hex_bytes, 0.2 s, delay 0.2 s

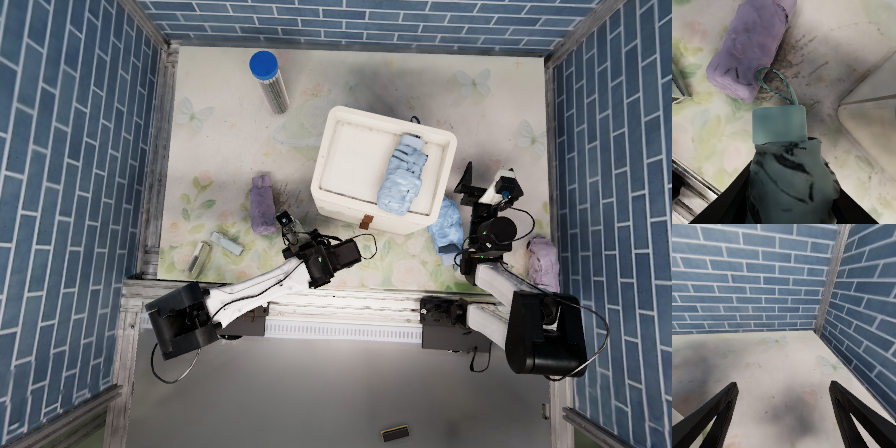R 369 779 219, 20 9 98, 98 -5 -19, 92. L -92 857 49, -24 90 36, 84 1 55, 53. Camera 926, -1 99 11, 100 1 0

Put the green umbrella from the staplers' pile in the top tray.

8008008008008008000007E987E5D57477E2948DF8
